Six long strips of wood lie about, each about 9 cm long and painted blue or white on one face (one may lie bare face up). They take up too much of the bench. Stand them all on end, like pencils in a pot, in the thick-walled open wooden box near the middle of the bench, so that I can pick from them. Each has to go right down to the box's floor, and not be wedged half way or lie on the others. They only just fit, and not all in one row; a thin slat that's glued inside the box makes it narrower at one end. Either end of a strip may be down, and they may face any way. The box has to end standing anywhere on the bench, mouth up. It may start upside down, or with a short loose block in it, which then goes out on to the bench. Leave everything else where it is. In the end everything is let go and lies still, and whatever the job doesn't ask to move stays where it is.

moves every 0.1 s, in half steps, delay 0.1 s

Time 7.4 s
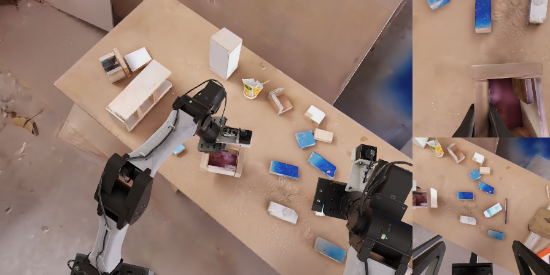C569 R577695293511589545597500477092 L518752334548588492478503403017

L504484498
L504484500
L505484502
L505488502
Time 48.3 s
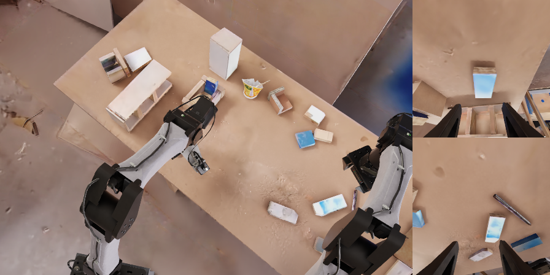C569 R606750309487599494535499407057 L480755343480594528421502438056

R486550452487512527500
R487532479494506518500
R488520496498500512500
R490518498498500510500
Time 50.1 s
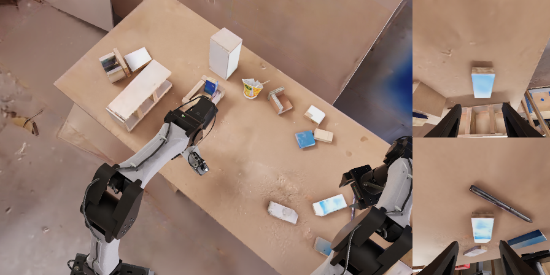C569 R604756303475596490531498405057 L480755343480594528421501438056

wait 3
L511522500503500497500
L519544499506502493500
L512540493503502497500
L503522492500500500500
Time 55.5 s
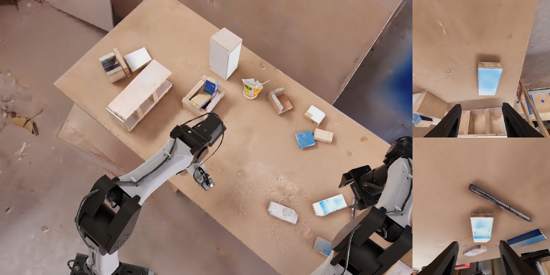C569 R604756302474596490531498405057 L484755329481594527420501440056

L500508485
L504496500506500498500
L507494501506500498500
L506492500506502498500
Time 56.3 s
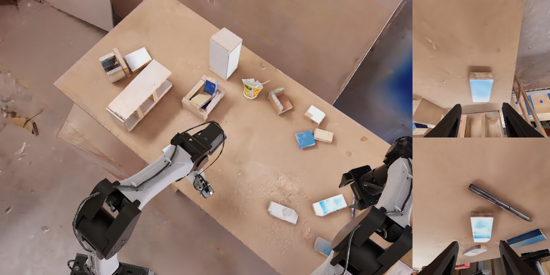C569 R604756302475596490531498405057 L484756327481594527420502440056

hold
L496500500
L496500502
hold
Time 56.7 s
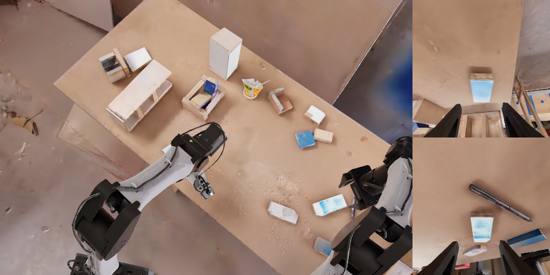C569 R604756302475596490531498405057 L484756327481594527420501440056

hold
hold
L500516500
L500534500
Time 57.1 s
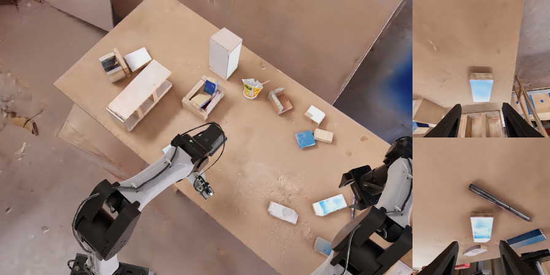C569 R604756302475596490531498405057 L484756327481594528420502440056

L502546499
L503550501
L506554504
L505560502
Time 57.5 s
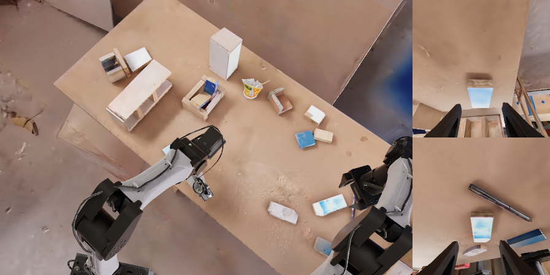C569 R604756302475596490531498405057 L484761327482594529420503440056

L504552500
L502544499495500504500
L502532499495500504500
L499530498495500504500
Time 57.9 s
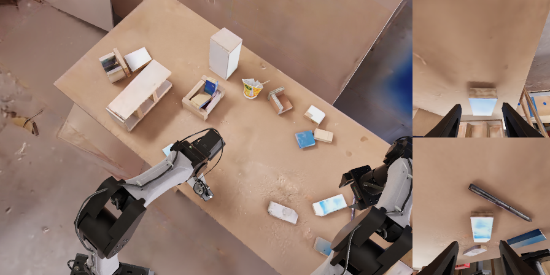C569 R604756302475596490531498405057 L484763328483594530420505440056

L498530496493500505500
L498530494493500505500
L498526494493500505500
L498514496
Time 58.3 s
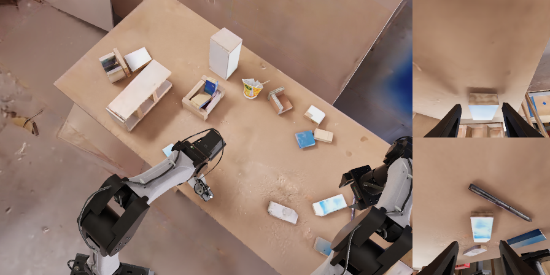C569 R604756302475596490531498405057 L484767327481594528420502440056

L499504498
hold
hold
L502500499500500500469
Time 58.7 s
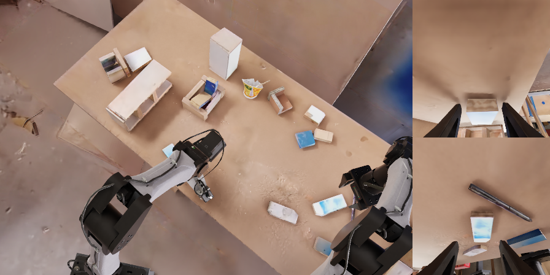C569 R604756302475596490531498405057 L484767327481594528420501440056

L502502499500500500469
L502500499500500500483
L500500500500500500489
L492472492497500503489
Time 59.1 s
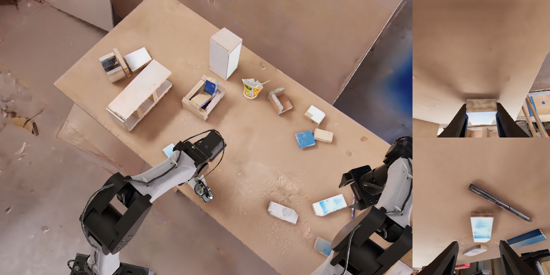C569 R604756302475596490531498405057 L484767327481594528420501440037

L488446486493500505489
L493420505498478486490
L506400530508456462490
L516396569521430431490
L517400597529412408490
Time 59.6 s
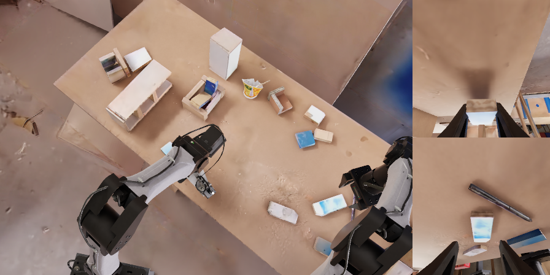C569 R604756302475596490531498405057 L484760330485595527431509429037

L509402609529406399490
L509398615531408394490
L500384613531414392490
L490372610532418389490
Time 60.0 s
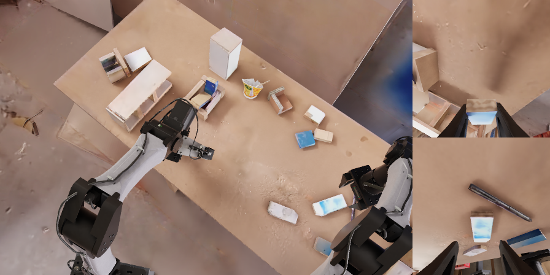C569 R604756302475596490531498405057 L480752344509592537483539409037

L486358601533426387490
L486348597534432384490
L516348591538436378490
L542350589540438373490
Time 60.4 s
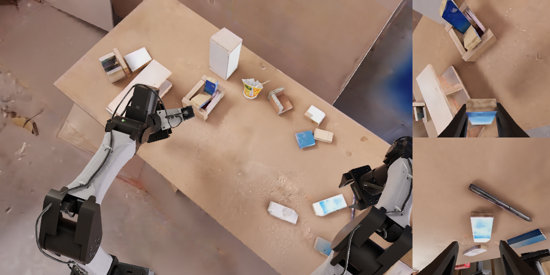C569 R604756302475596490531498405057 L474740357529577556542542420037

L586370577543442369490
L613378572546442366490
L621414534533462393490
L607450507521480420490
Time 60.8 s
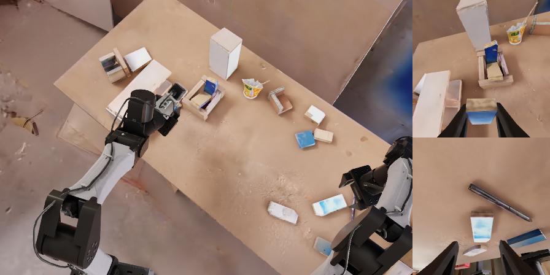C569 R604756302475596490531498405057 L490736363544552573579516441037

L557458507516490450490
L523454514517492469490
L506440524521492478490
L502442521522494484490
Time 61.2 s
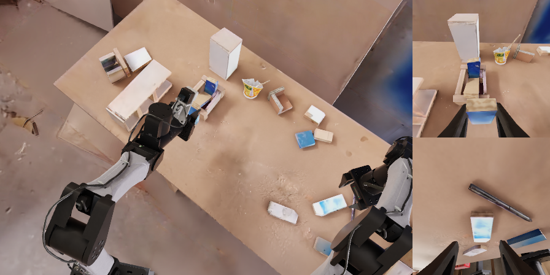C569 R604756302475596490531498405057 L498737362549545575583502444037

L499450518519496488490
L498456516518498490490
L499458513516498491490
L502466510513500495490
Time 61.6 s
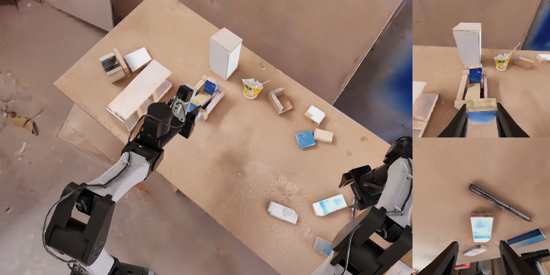C569 R604756302475596490531498405057 L498734363550540577584501445037

L500474506509500496490
L499482503506500498490
L496486502
L498490501
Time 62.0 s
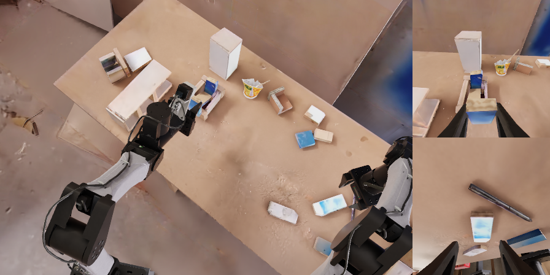C569 R604756302475596490531498405057 L499732364550537578584502445037

L497492499
L497492499
L497492499
L497492499
L499492498
L499494498
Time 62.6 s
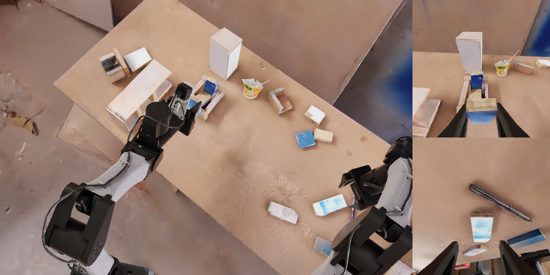C569 R604756302475596490531498405057 L498731364550536579584502446037

hold
hold
L502504499
L500504500
hold
L500504500
L500504500
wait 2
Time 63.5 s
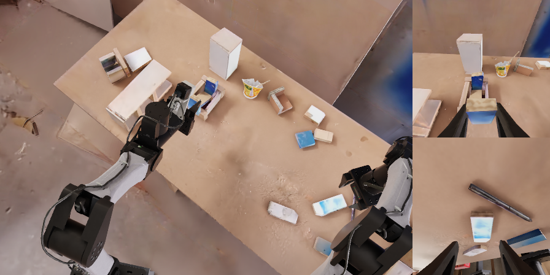C569 R604756302475596490531498405057 L498731364550536579584502446037

hold
hold
hold
R501518497 L511502526502504499490
R503536492 L522504552503506497490
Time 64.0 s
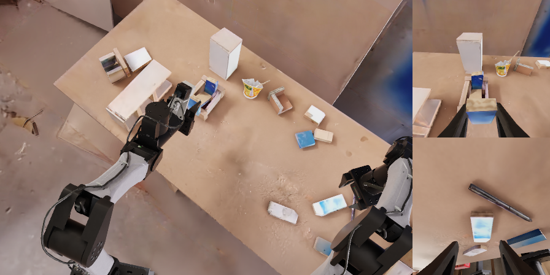C569 R603756302474596489531498405057 L498731364550536579584502446037

R503550492 L534510581503510497490
R510554498 L545524592501512497490
R514552507507500495500 L539540573501512497490
R515554509507500495500 L532548551504508498490
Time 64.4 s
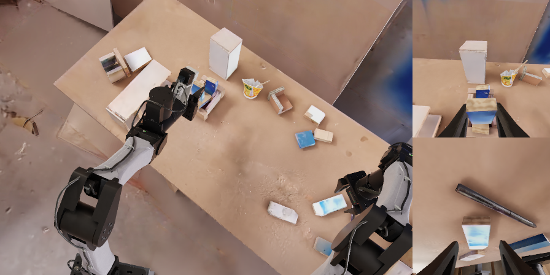C569 R602763300473596488530497405057 L502731378551533579584501445037

R513542510505500496500 L522540526504508498490
R513530510 L520520518506506498490
R512522508 L516500513507506497490
R509522505 L516494513509506496490
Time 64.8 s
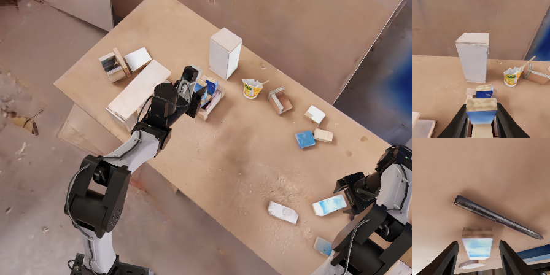C569 R603766301475596490530498405057 L503736379552535578583500445037

R506520504 L515498511507506497490
R505520502 L515500511506506498490
R504520500 L514502507504506498490
R502518499 L510506504
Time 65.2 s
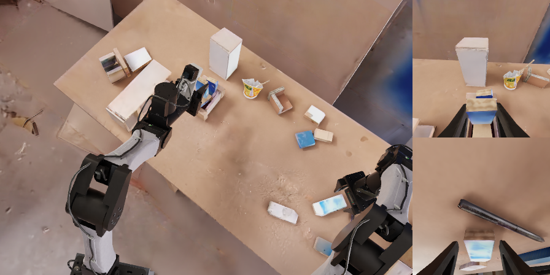C569 R604766301476597491530499405057 L504735381553533578583501444037

R499516498 L506504500
R499510498
R499504498
hold
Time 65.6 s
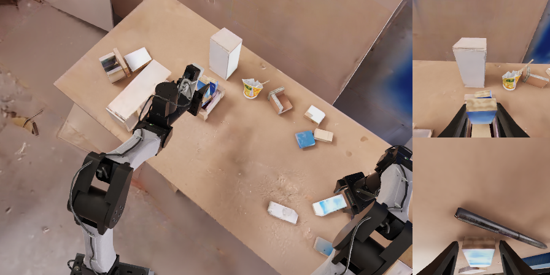C569 R604768301475596490530498405057 L505736381554532578582501442037

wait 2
L500514500498500501490
L500528500494500502490
L500540500493500503490
L500546500491500504490
L500532500494500502490
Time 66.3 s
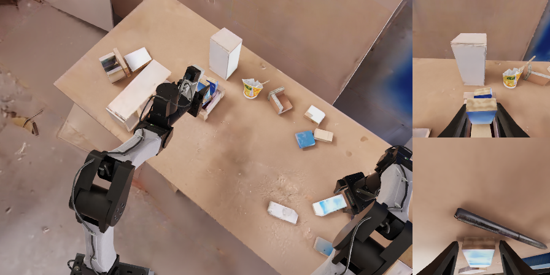C569 R604768301475596490530498405057 L505740381554534577582500442037

L499518498
L498532496498500501490
L498548496500500500490
L498546494
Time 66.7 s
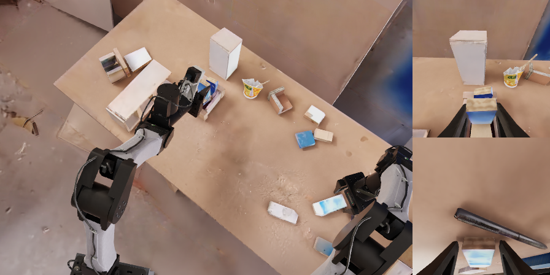C569 R604768301475596490530498405057 L505741382555532577582501442037

L495540489
L494534500494498502490
L495532515493498503490
L493538514493498503490
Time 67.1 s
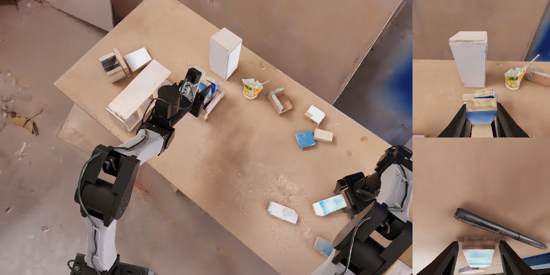C569 R604768301475596490530498405057 L506742384555530578581501442037

L489542509491498504490
L483540501491498504490
L480546500491498504490
L482544499491498504490
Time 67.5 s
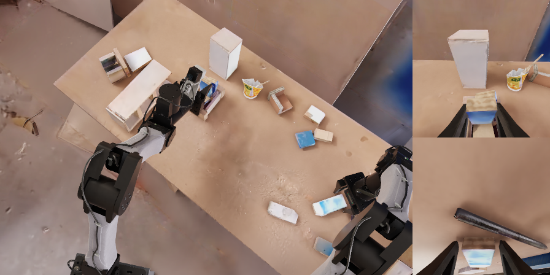C569 R604768301475596490530498405057 L506744385556529578581501442037

L484544498491498504490
L483542496489496505490
L485542495489496505490
L484542494487496505490
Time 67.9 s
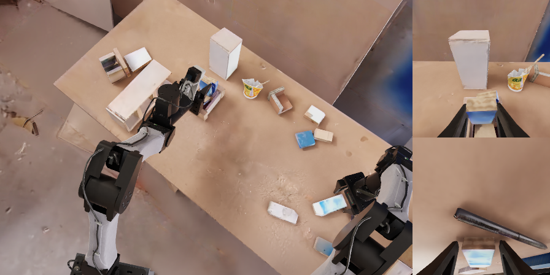C569 R604768301475596490530498405057 L506744386556528578581502441037

L484542494487496505490
L484540494487496505490
L484540494487496505490
L484540494489496505490
L484540494489496505490
L488538492489498505490
L489538494490498506490
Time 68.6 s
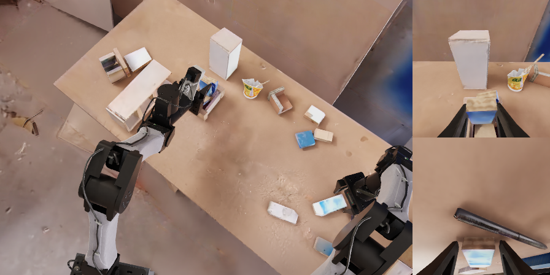C569 R604768301475596490530498405057 L506744386556528578581501441037

L489538494490496506490
L489534494490496506490
L490532496490496506490
L490532496490498506490
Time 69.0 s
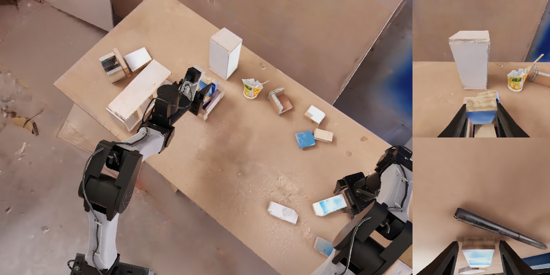C569 R604768301475596490530498405057 L506744386557528578581502441037

L490532496490498506490
L491532495490498506490
L491530495490498506490
L491530495490498506490
L491530495490498506490
L491530495490498506490
L491530495490498506490
L491530495490498506490
L491530495490498506490
L491510495490498506490
L493490494490498506490
L494476492487498505490
L495462487483498507490
L499442487487498505490
L504420490491500504490
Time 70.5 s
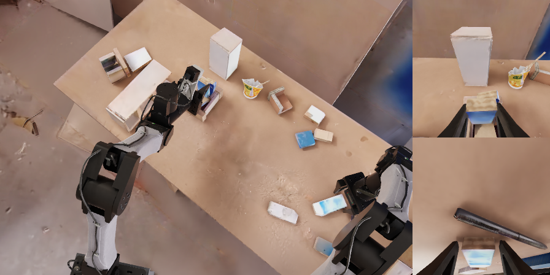C569 R604768301475596490530498405057 L504744385554535577582500442037

L500396480506502498490
L494374470517504493490
L483368453527504487490
L481364443534506483490
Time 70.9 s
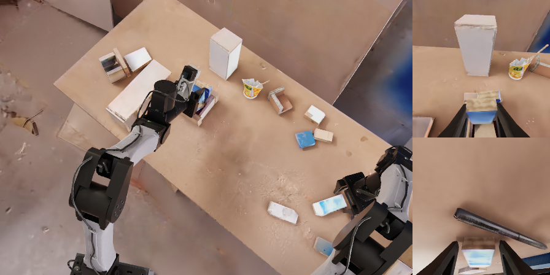C569 R604768301475596490530498405057 L499744379551544574583498444037

L483368444538508482490
L490370450542510480490
L497384456540510481490
L502398458536512483490
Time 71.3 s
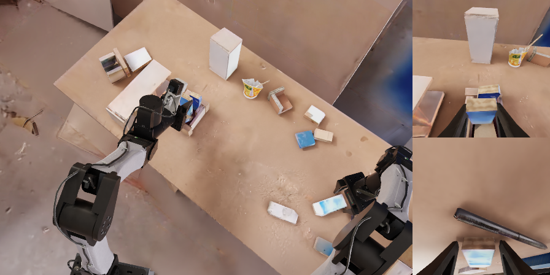C569 R604768301475596490530498405057 L490746368548545575585498447037

L519384479538512482490
L527380493538514482490
L536380502536514483490
L536380504536514483490
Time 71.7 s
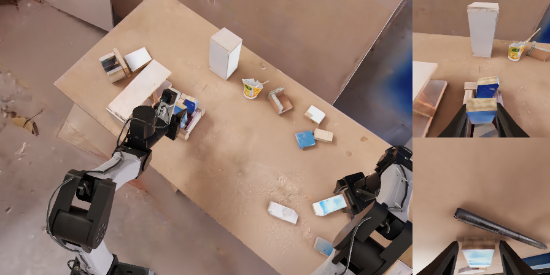C569 R604768301475596490530498405057 L488746365548543577585498448037

L536382504534514483490
L536382504534514483490
L535382507534514483490
L532386508533510486490
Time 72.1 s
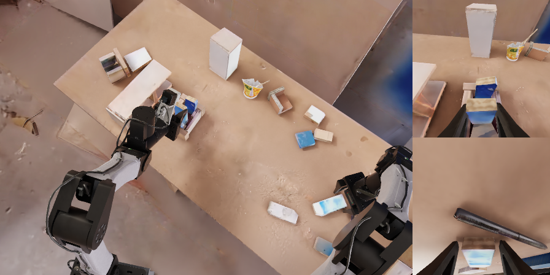C569 R604768301475596490530498405057 L489744364550541576584497446037

L522400512531508487490
L520420516526504489490
L516442517522502491490
L511456515517500495490
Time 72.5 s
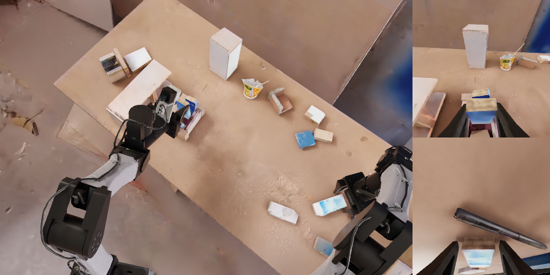C569 R604768301475596490530498405057 L491736365554534577582499443037

L506464515514500496490
L502478510507498497490
L500490506
hold
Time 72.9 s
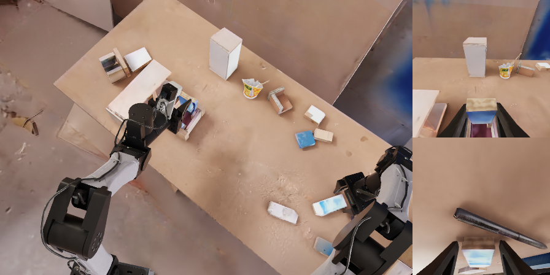C569 R604768301475596490530498405057 L492731366555527579582501442037

L498506501
L496506502
L496506502
L496506502
L496506502
L498506501
L498506501
L498504501
L498506501
L497488499
L497470497499496503490
L495452498497494503490
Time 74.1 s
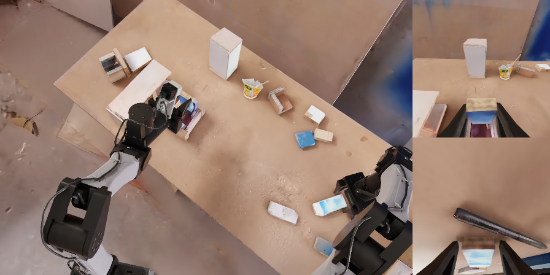C569 R604768301475596490530498405057 L492731367555528579582500443037

L493438494497492503490
L483446481497492503490
L472468464493492505490
L457498444489496505490
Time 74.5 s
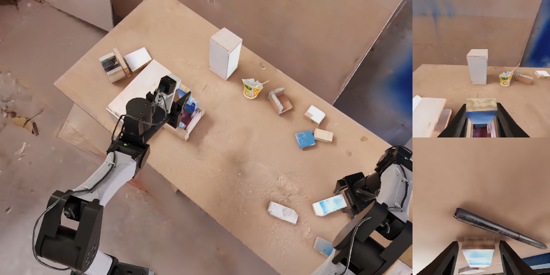C569 R604768301475596490530498405057 L491718366553525581584502445037

L446522429485498506490
L442542418482500508490
L438544420482502508490
L449542426490504506490
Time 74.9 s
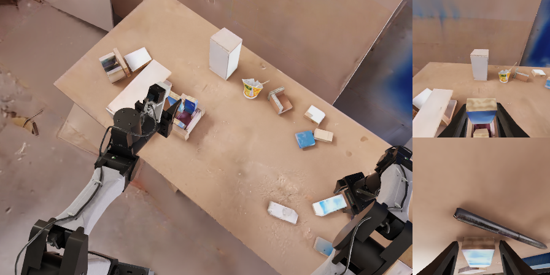C569 R604768301475596490530498405057 L483716356550527582585501448037

L459544433495506504490
L466564440493506505490
L469570448493504505490
L481548465498504505490
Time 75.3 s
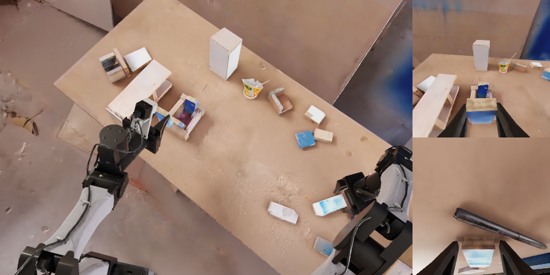C569 R604768301475596490530498405057 L477723347549531582586499449037

L491524478502506504490
L497506488505506502490
L497506488503506503490
L497508488503506503490
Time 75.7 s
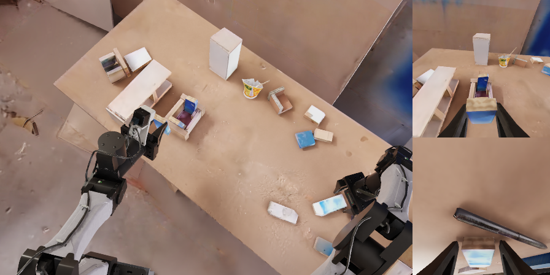C569 R604768301475596490530498405057 L476724346549531582586499449037

L497510488502506504490
L498512490502506504490
L500508494
L500504496
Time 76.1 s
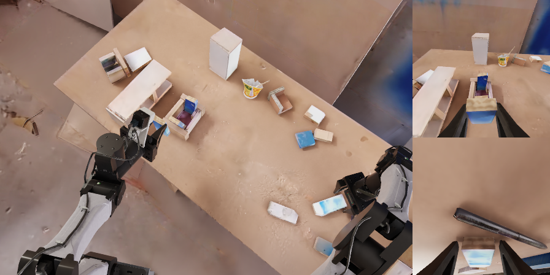C569 R604768301475596490530498405057 L476726344551531581585501447037

hold
hold
hold
hold
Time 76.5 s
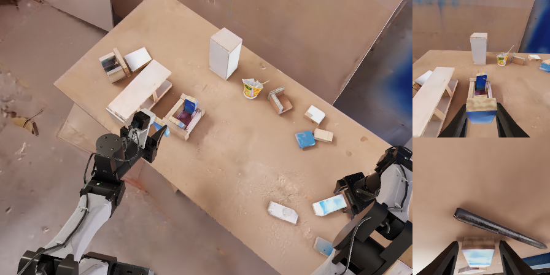C569 R604768301475596490530498405057 L476726344551531580584501446037

hold
L505512511502500499490
L514522522506502500490
L518540534503504501490
L524560537
L525556533493504503490
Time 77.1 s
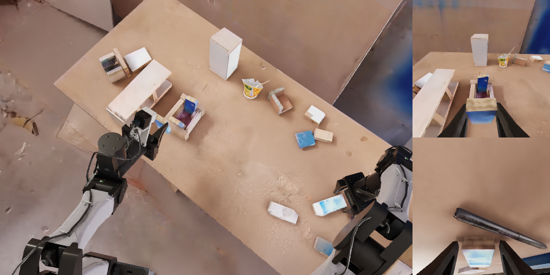C569 R604768301475596490530498405057 L477730348551530580584502446037

L524540531493502503490
L527518532
L530502540
L529494542
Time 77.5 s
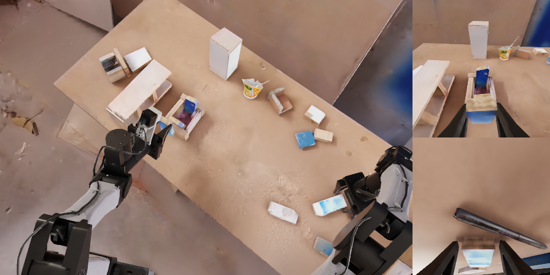C569 R604768301475596490530498405057 L479736350552534578583500444037

L526496541
L525500539
L523502538
L523504538
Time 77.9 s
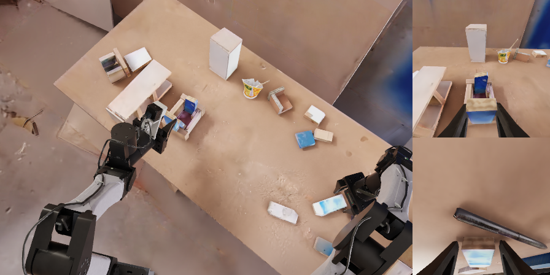C569 R604768301475596490530498405057 L482736354554533577582501443037

L521502541
L517502534
L513502527
L508504520498494501490
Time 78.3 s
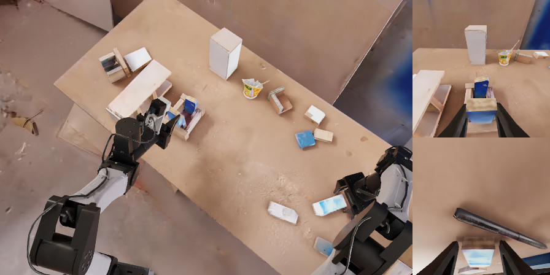C569 R604768301475596490530498405057 L484736356554533578582501443037

L508504520
L508504520
L508504518
L505506513
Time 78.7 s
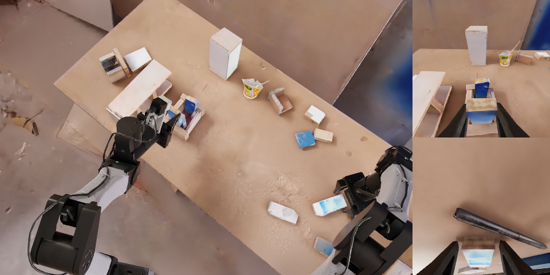C569 R604768301475596490530498405057 L485735358553533578582502443037

L501506508
L500504504
hold
L502504499
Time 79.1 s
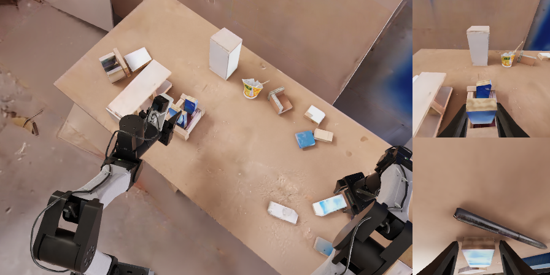C569 R604768301475596490530498405057 L485736359552533579583502445037

L501504497
L501504497
L501504497
L501504497
